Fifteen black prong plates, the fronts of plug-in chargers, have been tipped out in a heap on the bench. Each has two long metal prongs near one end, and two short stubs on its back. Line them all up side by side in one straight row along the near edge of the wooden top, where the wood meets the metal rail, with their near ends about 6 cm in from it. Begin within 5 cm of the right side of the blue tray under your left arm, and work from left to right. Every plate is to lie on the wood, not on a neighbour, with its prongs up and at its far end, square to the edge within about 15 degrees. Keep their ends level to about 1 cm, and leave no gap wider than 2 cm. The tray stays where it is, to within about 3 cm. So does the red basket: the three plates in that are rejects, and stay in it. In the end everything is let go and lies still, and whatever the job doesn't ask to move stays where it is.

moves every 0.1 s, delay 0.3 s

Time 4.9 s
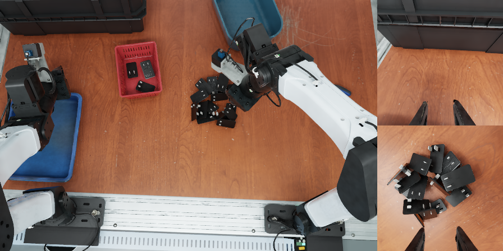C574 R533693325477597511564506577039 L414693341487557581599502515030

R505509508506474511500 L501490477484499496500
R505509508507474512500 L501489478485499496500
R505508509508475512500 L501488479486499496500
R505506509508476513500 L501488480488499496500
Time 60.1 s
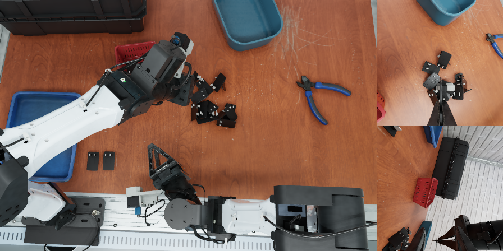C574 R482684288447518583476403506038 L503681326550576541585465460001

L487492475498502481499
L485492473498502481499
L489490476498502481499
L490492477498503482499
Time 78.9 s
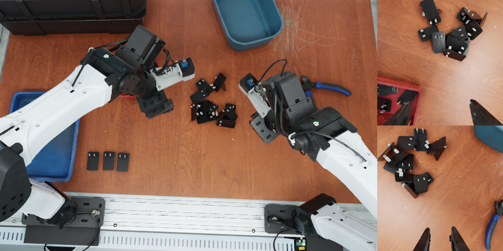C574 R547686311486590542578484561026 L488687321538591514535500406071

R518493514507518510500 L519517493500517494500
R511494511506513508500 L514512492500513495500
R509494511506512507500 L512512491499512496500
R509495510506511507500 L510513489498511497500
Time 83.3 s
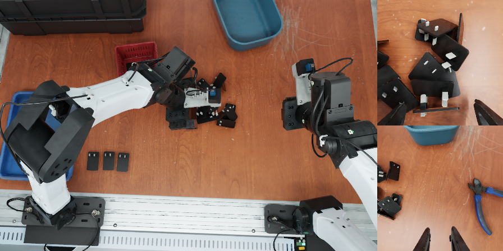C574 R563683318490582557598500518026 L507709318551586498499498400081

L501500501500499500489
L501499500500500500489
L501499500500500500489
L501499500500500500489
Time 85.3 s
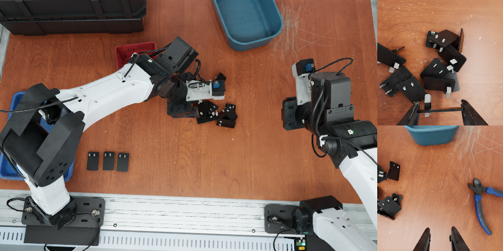C574 R563683318490582557598500518026 L508700320549587500501499400049

L499490498
L500489499
L500489500
L501491500
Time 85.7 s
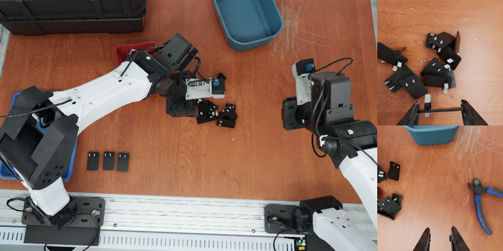C574 R563683318490582557598500518026 L507698319548587499501498400049

L501495501
L500499500
hold
hold
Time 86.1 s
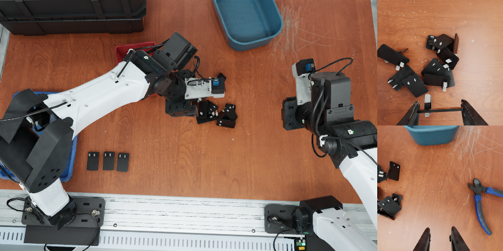C574 R563683318490582557598500518026 L507696319549587500501499400049

R489500499501498508512 L500498499502503492500
R477499497502497516512 L501495498504505485500
R468499495502496523507 L502493495506507478500
R463500494501496527500 L504490496507509474500
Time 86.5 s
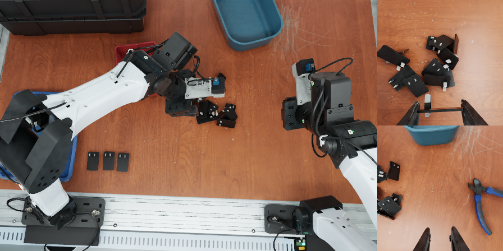C574 R563683318489582557598500518029 L507695319550587500501500400049

R460499494500496529500 L507488498509509472500
R458498494499495530500 L510485499511510470500
R456496494499494530500 L510484498512509470500
R456494495499494530500 L510482498513509470500
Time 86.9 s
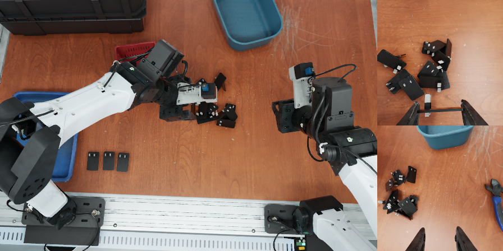C574 R556683316474577558596518520038 L506695316563578500497503400049

R457492495499493530500 L509481499513508471500
R458491495499493530500 L508480500513508471500
R460490495499493529500 L507479500513506473500
R460491495498493528500 L506480499512506475500
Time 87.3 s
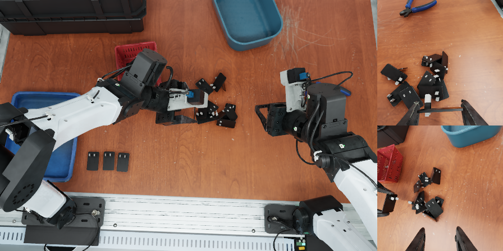C574 R546684314452569555588543522038 L507694314580560501493511401049

R463491496497493527500 L505482498511505477500
R465491497497492526500 L503486498510504478500
R467490498498492524500 L501491498508503480500
R469489497499492522500 L500493498508503482500
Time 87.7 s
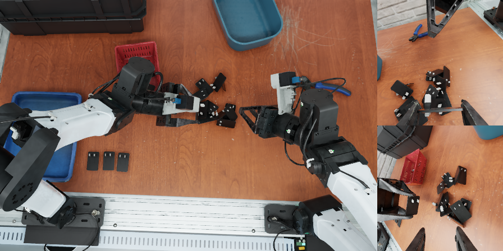C574 R535684312434555551573564525038 L508690313592540503493523403049

R477488498501494517500 L499492499507502486500
R480488499501495515500 L498492500505502491500
R483490500501495513500 L497495500503501494500
R483494498500495512500 L496501499501501497500
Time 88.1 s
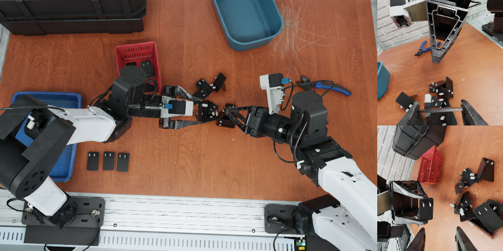C574 R527684312422543545557579524038 L510688312597524503495530405049

R487496497500495509500 L496504499
R488495498501496507500 L495507499
R488495500502497505500 L496508499
R488498500502497503500 L497507499
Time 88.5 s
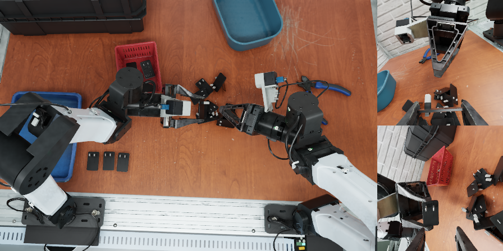C574 R523683312416535542547585524038 L510685312598517503496535406049

R489500501502498502500 L499503499
R493499502
R495498503
R497497503
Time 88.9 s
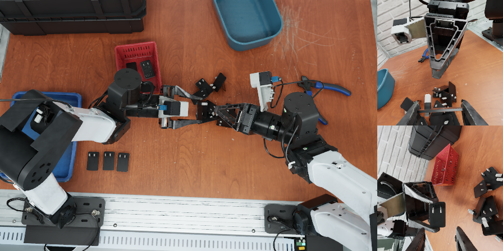C574 R520683312414532540544586525038 L509686312598517502496534406049

R497498502
R498499501
R498499501
R498500501
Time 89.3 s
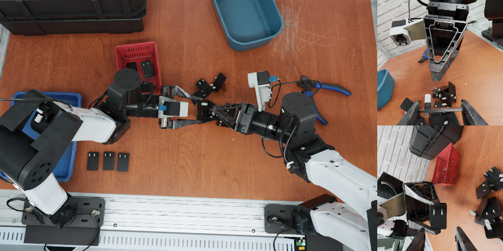C574 R519683312414531540543586526038 L509686312599517502496534406049

hold
hold
hold
hold
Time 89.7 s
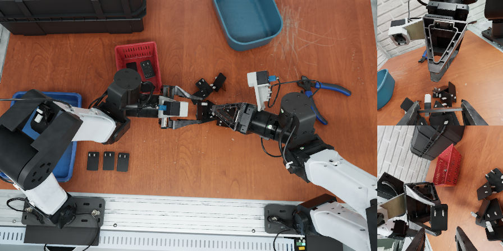C574 R518682313414530540543586527038 L509686312599517502496534406049

hold
hold
R496502501
R492503503
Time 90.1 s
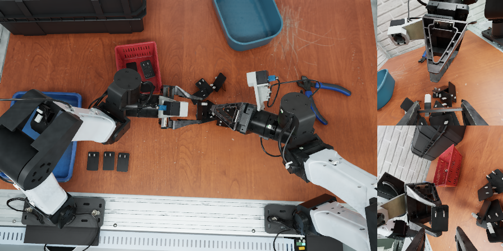C574 R518682313413529540542586528038 L509686312599517502496534406049

R490503504
R490500506
R493494507
R496491508502501502500
R498490508503501502500
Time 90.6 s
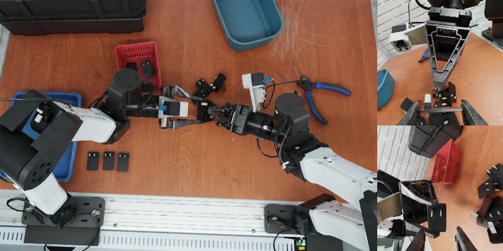C574 R516685312413532539543587526038 L509686312599517502496534406049

R498490507503501501500
R498492507
R498492506
R496494506
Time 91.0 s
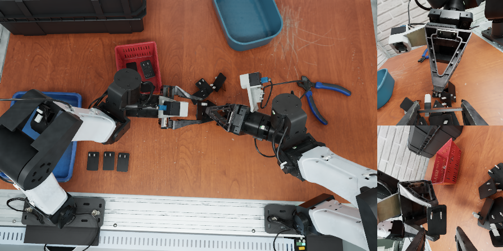C574 R515685312413531539543587526038 L509686312598517502496534406049

R494499504
R494502503
R493503503
R493501504
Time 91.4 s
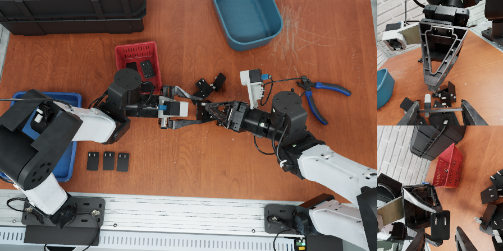C574 R515683314414530540543586527038 L509687312598517502496534406049

R493499504
R494499503
R497499503
R498499502
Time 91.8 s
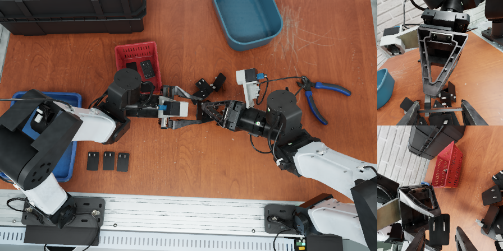C574 R512685315414531540543586527038 L509687312598517502496534406049

R499499502
hold
R499499501500500501494
R499499500500500501494
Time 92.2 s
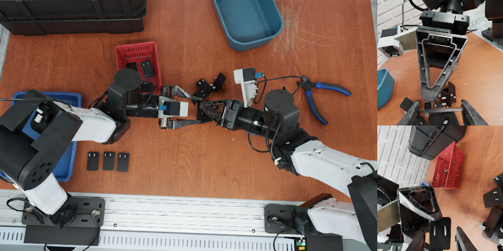C574 R512685315414531540543586527038 L509687312598517502496534406049

R499499500500500501489
R500500500500500500489
R500501499500500500489
R500501499500500500489
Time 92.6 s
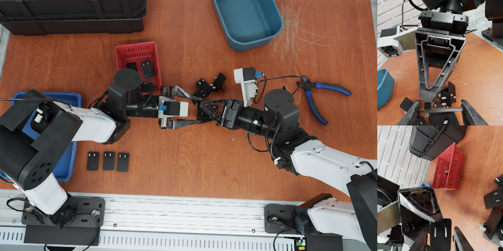C574 R511684316414530540542586527031 L509687312598517502496534406049

R500501499500500500489
R500500499500499500491
R500499499500499500493
R500500499500499500495
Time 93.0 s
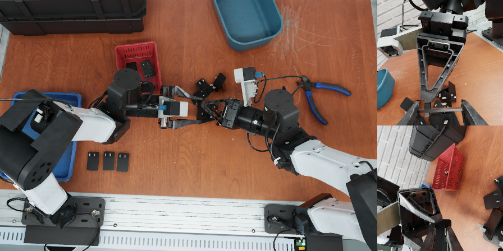C574 R511685316414530541543586527015 L509686312598517502496534406049

R500500499500499500495
R500500499500499500504
hold
hold
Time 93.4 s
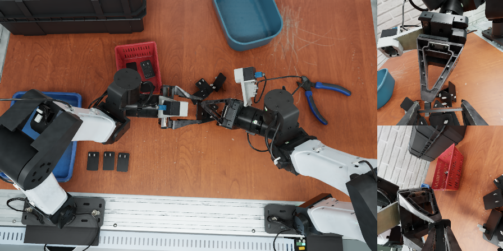C574 R511685316414530541543586527014 L509686312598517502496534406049

hold
L500500500500500500515
L500500499500500500515
L500500499500500500510
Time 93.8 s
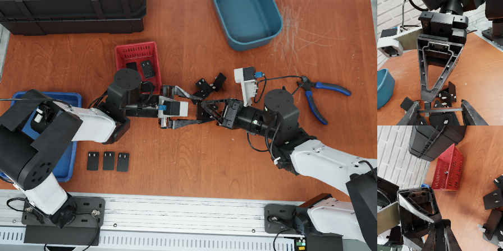C574 R511685316414530541543586527014 L509686312598517502496534406049

hold
hold
hold
L494499499
